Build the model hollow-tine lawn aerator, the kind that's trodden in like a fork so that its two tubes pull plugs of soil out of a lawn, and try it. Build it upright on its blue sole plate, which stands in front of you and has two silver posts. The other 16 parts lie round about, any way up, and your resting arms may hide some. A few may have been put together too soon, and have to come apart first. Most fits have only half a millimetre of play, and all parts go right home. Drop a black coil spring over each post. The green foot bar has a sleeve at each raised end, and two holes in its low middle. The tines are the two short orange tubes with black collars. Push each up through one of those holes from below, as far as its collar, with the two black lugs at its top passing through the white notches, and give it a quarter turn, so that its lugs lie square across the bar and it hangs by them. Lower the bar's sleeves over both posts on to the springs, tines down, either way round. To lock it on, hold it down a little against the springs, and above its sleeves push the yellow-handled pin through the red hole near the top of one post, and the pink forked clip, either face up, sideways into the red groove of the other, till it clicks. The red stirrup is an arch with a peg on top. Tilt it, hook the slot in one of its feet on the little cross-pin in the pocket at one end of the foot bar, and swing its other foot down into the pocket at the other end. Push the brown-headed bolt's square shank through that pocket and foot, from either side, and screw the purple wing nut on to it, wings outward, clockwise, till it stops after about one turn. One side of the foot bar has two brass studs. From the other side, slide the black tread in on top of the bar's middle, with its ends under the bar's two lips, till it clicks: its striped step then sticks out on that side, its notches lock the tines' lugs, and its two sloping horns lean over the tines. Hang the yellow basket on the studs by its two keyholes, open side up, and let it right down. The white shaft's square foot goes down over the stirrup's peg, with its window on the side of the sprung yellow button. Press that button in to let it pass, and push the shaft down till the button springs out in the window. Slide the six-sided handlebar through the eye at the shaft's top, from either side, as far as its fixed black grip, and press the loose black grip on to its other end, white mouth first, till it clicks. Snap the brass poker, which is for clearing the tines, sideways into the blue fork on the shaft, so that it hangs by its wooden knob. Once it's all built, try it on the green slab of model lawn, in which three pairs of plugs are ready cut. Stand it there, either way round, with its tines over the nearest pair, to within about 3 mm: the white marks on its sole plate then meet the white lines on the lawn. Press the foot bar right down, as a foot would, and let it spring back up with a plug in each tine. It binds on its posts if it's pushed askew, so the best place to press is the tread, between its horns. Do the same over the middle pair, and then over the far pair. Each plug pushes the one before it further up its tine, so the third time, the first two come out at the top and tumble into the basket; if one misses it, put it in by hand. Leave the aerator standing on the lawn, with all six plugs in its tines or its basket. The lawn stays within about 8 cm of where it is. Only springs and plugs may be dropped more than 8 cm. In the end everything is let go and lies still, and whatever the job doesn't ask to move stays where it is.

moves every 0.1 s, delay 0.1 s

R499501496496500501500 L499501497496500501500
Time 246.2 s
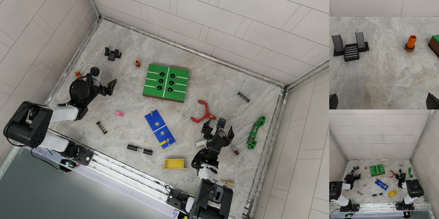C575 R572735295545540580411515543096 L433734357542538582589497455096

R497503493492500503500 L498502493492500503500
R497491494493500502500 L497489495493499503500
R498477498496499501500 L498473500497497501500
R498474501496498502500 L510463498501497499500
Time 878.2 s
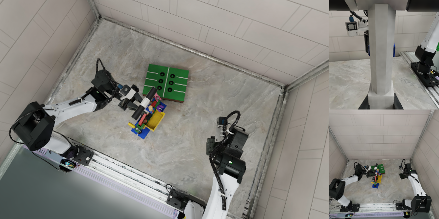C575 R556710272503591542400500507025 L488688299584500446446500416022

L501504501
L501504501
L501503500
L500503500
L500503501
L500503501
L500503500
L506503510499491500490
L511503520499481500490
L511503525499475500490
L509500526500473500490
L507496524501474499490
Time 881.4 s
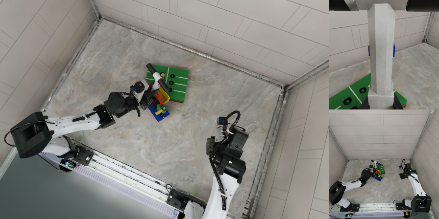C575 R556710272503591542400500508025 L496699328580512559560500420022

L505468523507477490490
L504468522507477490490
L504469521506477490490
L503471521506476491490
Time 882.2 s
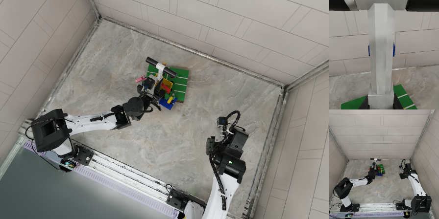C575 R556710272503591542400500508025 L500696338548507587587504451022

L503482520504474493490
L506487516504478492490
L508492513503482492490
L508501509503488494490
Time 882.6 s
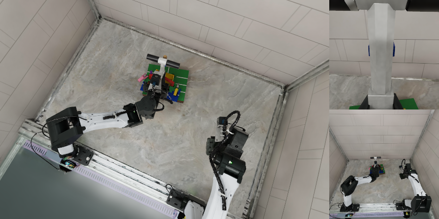C575 R556710272503591542400500508025 L502695344528503596596503472022

L508508506502491496490
L505503503502495495490
L504495501502497495490
L504486500503498493490
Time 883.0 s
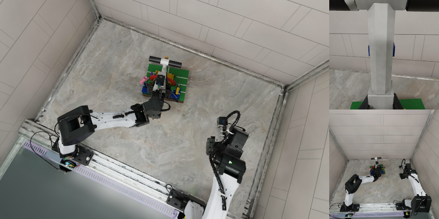C575 R556710272503591542400500508025 L503700346520504598598505480022

L505487500503499494490
L505487500503499494490
L506487500503500494490
L505488500502500494490
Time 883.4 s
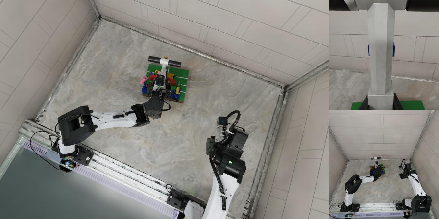C575 R556710272503591542400500508025 L503699346519503598598503481022

L503492499502500496490
L502497500
hold
L501503501
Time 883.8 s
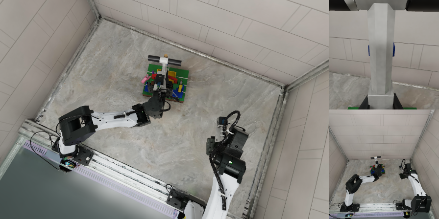C575 R556710272503591542400500508025 L504696346518500598598499482022

L500502501
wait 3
L500502501500500499490
L501503502
L501506501
L502509501500499498490
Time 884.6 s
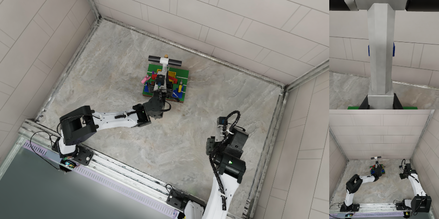C575 R556710272503591542400500508025 L505697346518500598598500482022

L501511501
L501511501
L500511501500499499490
L499512500
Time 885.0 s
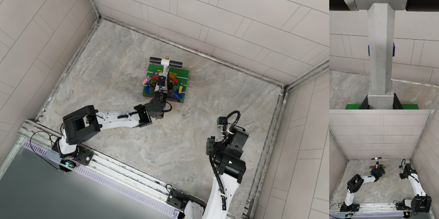C575 R556710273503591542400500508025 L505701346518500598598500482022

L498509500
L498508500
L498507500
L498507500
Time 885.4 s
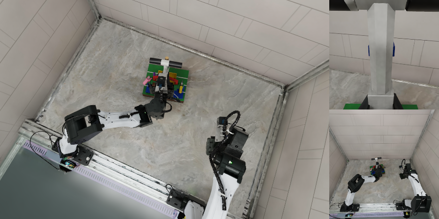C575 R556710273503591542400500508025 L506702346518499598598498482022

L498507500
L498507500
L498507500
L498507500
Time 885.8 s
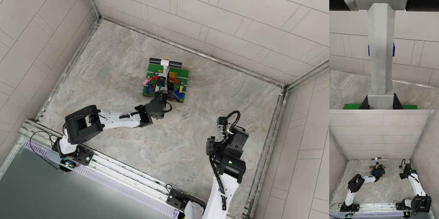C575 R556710273503591542400500508025 L505702346518499598598498482022

L498506500
L499506499
L499506499
L499506500
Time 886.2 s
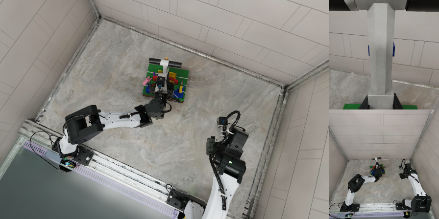C575 R556710273503591542400500508025 L505702346518499598598497482022

L499505500
L500505500
L500505500
L500505500
L500505500
L500505500
L500505500
L500505500
L500505500
L500504500
L500504500
L500501500
L500498500500501501490
L498496501
L495494502500501500490
L495495501
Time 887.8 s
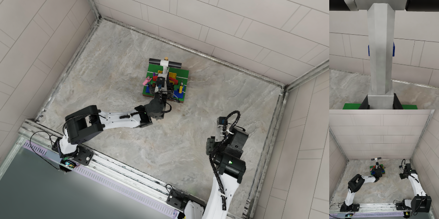C575 R556710273503591542400500508025 L505702346518499598598497482022

L496494501
L496496502
L496499502500499501490
L496501502
L496504502499499502490
L497503502
L497503502
L497503502
L497503502
L497503502
L497503502
L497503502
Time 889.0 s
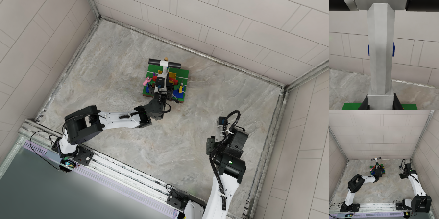C575 R556710273503591542400500508025 L505702346518499598598497482022

L498503501
L498502501
L498502501
L498502501
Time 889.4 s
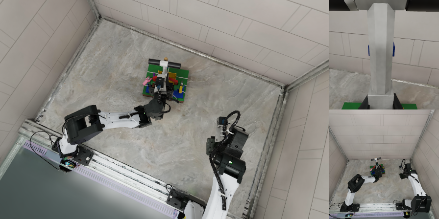C575 R556710273503591542400500508025 L505702346519499598598496481022

L498502501
L498502501
L498502501
L498502501
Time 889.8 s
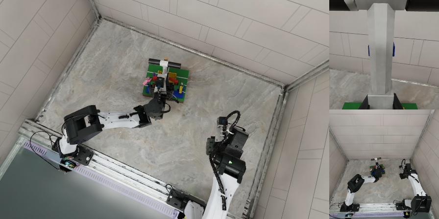C575 R556710273503591542400500508025 L505702346519499598598497481022

L498502501
L499502501
L499502501
L499502501
L499497501501500500490
L498492501501500499490
L498487501502500498490
L498483501502499497490
L499484501502499497490
L499484501502499496490
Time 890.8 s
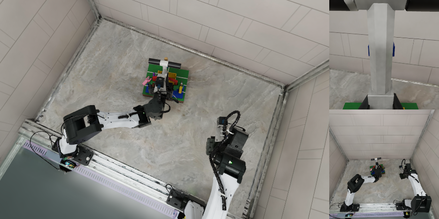C575 R556710273503591542400500508025 L505702346519500598598498481022

L499489501502499497490
L499494501501499498490
L499498501501499499490
L499503501500499500490
L499503501
L499502501
L499502501
L499502501
L499502501
L499502501
L499502501
L499502501
L499502501
L499502501
L499502501
L499502501
L499502501
L499512500499499503490
L499521499498500506490
L499532499497500509490
L500542498496500512490
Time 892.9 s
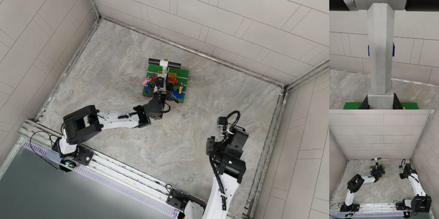C575 R556710273503591542400500508025 L505702346519500598598498481022

L499554498495500516490
L497565497494500519490
L495579496492500523490
L494592496490500527490
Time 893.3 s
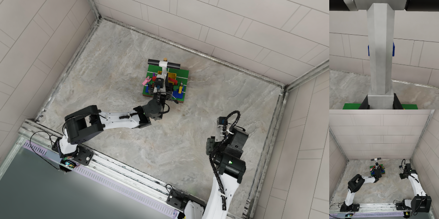C575 R556710273503591542400500508025 L504703346519497598598497481022

L493599496488500529490
L493604497487500530490
L493603497487500530490
L493603497486501530490
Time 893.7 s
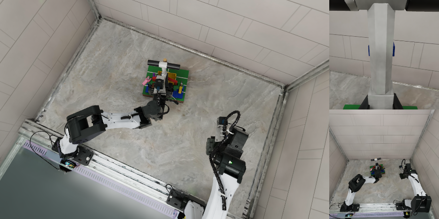C575 R556710273503591542400500508025 L504702346518495598598496482022

L493603497486501531490
L493603496486501531490
L493603497486501531490
L493603497485501531490
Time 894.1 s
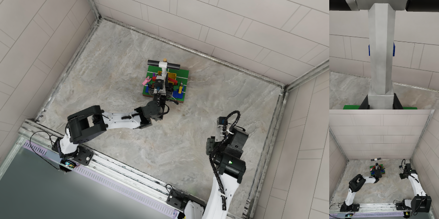C575 R556710273503591542400500508025 L504702346518494598598496482022

L493603497485501531490
L493603496485501531490
L494592497486501528490
L495580497488501524490
L497559498490501519490
L499539499491501514490
L501523499493502510490
L502509500494501507490
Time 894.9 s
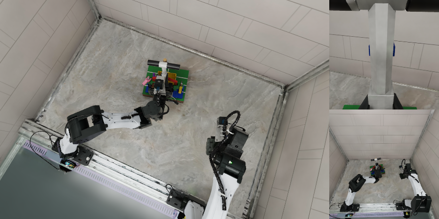C575 R556710273503591542400500508025 L504702345518495598598495482022

L502503500496501505490
L503496500497501503490
L503496499498501502490
L503497499498501502490
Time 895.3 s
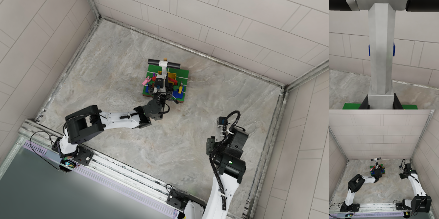C575 R556710273503591542400500508025 L504703346518497598598496482022

L502497499
L503497499
L503497499
L503497498
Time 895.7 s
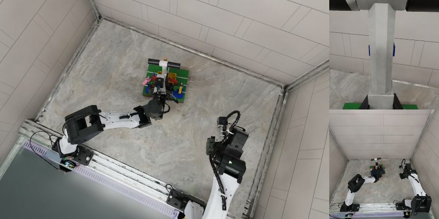C575 R556710273503591542400500508025 L504703346518498598598496482022

L502497498
L502497498
L502497498
L502498498
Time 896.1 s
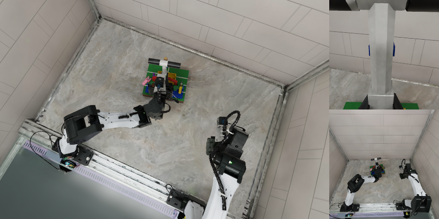C575 R556710273503591542400500508025 L504703346518500598598497482022

L502498498
L502498498
L502498499
L502498499
L502498499
L502498499
L502498499
L502499499
L502499499
L502499499
L502498499
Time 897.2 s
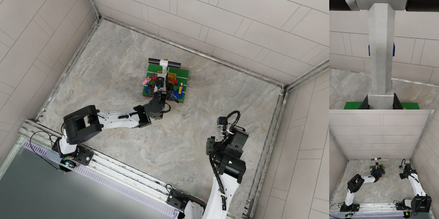C575 R556710273503591542400500508025 L504702346518500598598498482022

L501499499
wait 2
L501492499501500498490
L502485498501501497490
L502479502502501496490
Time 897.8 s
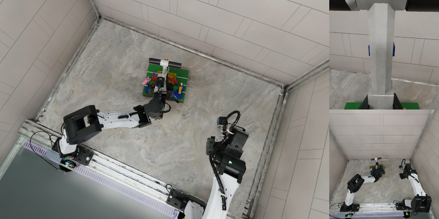C575 R556710273503591542400500508025 L505702346519500598598499481022

L502473507502501495490
L503476512502501494490
L504478517502501494490
L503480521503501494490
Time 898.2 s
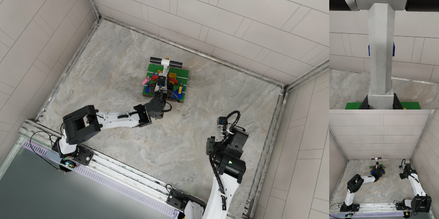C575 R556710273503591542400500508025 L505702347519502598598501481022

L503482524503500494490
L502485525503499493490
L502486526504498493490
L501486520504498492490
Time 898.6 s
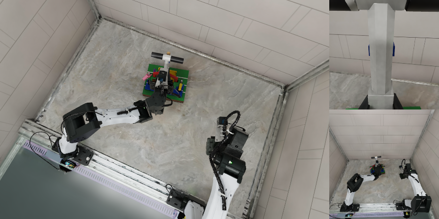C575 R556710273503591542400500508025 L506701352520503598598502480022

L501486514504499492490
L501486510504499493490
L501486508504499493490
L501486508504499493490
L501486508504499493490
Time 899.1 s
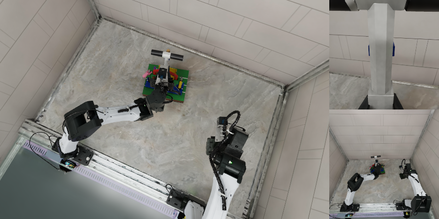C575 R556710273503591542400500508025 L506701354519502598598502481022

L501486507504499493490
L500486505504500493490
L500486502503500494490
L500486500503500494490
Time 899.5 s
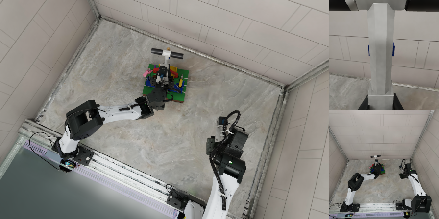C575 R556710273503591542400500508025 L506701356518501598598501482022

L500487499502500494490
L500487499502500494490
L500488499502500494490
L500488499502500494490
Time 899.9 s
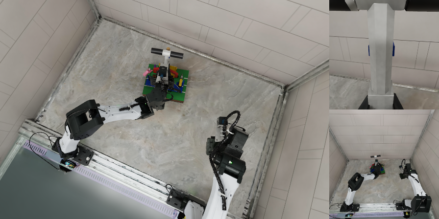C575 R556710273503591542400500508025 L506701356518501598598501482022

L500489499502500494490
L500490499501500495490
L500491499501500495490
L501493499501500496490
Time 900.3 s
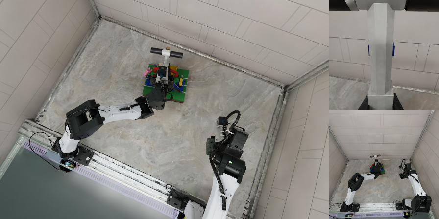C575 R556710273503591542400500508025 L506700356518500598598500482022

L501493499501500497490
L501494499
L501496499
L501498499
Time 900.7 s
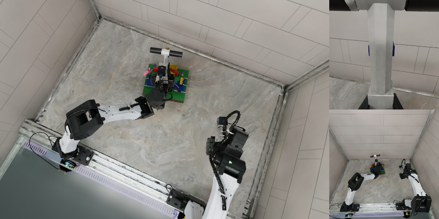C575 R556710273503591542400500508025 L506699356518498598598498482022

hold
L501499499
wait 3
L499499492
L497498484500499499490
L495498479
L494499474
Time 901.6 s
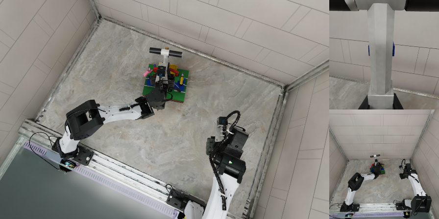C575 R556710273503591542400500508025 L506699356516498599599497484022

L494500473500501501490
L493497474500501502490
L491491483
L491489490
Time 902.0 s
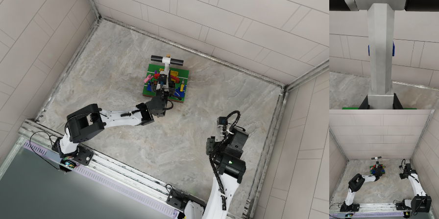C575 R556710273503591542400500508025 L507701348518499598598498482022

L491490495
L491493496
L492494496
L492494496
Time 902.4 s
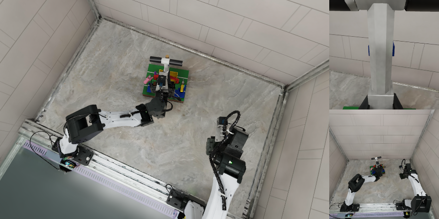C575 R556710273503591542400500508025 L506700347517498599599497483022

L494494497
L497496498
hold
L501503499
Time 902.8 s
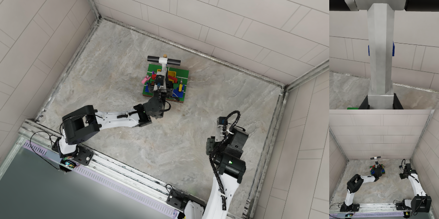C575 R556710273503591542400500508025 L504698347516498599599497484022

L501504499
L501504499
L501503499
L502502499
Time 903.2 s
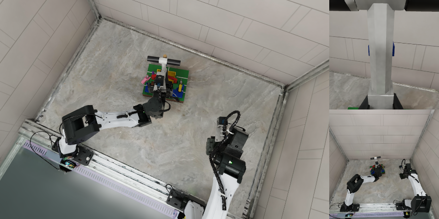C575 R556710273503591542400500508025 L504698347516498599599498484022

L501502500
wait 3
L500503501
L499505502500500499490
L499508502
L499512502
L499515502500500500490
L500518503
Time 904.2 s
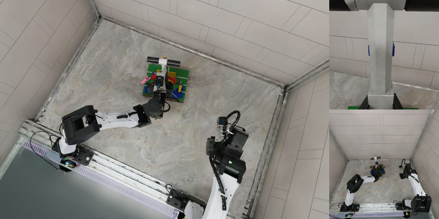C575 R556710273503591542400500508025 L504699346517498599599498483022

L501517503
L502516503
L503517502
L503518502
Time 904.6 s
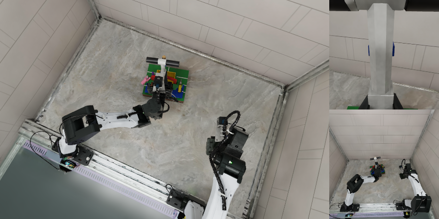C575 R556710273503591542400500508025 L503699346517497599599496483022

L503517502499501503490
L502512502499501503490
L500507501
L499506501
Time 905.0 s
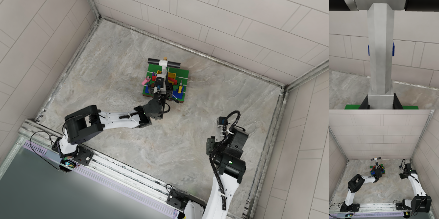C575 R556710273503591542400500508025 L504701346518497598598497482022

L499506501
L499505501
L499505501
L499505501
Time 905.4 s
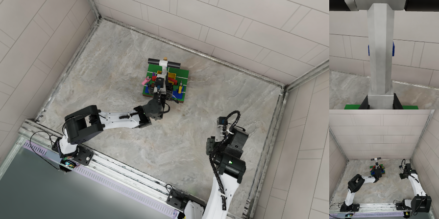C575 R556710273503591542400500508025 L504702346518497598598497482022

L499505501
L499505501
L499505501
L499505501
L499505501
L499504501
L499504501
L499504501
L499504501
L499504501
L499504501
L499504501
L500503501
L500503501
L500503500
L500503500
L500503500
L500503501
L500503500
L500503500
L500503500
L500503500
L500503500
L500496501500500500490
L500489502501500498490
L500484502502500497490
L500478503502500496490
L500479503502500496490
L500479503502500496490
L500483502502500497490
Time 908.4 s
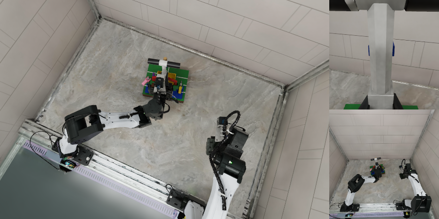C575 R556710273503591542400500508025 L504702346518497598598497482022

L500487502501500498490
L500491503
L500495503501500500490
L500499503500499501490
L500503503
L500502502
L500502503
L500502503
L500502503
L500502503
L500502503
L500502502
L500502502
L500502502
hold
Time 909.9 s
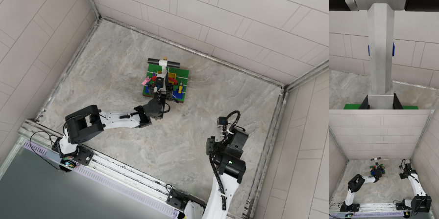C575 R556710273503591542400500508025 L504702346517497598598496483022

hold
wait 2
L501508497500501505490
L502515493499502507490
L502526493498502511490
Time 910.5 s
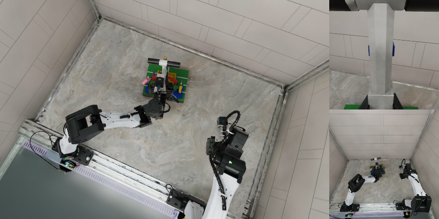C575 R556710273503591542400500508025 L504702347517497598598496483022

L502538493497501515490
L499551495495501518490
L496561496493501521490
L492567495491501522490
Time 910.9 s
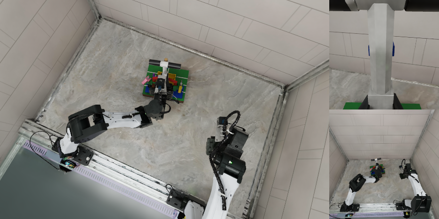C575 R556710273503591542400500508025 L505706347517497598598499483022

L489572495490500524490
L487579492491500527490
L486584488491500530490
L484594487490499536490
